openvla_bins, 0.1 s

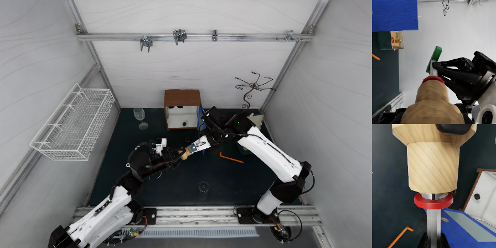R 76 95 702, -37 37 85, -43 -88 19, 12. L -15 133 676, 89 -34 31, 5 -60 -80, 54. Camera 883, 1 -64 -77

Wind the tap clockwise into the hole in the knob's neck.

128 128 128 128 128 128 0 128 128 128 109 136 120 34
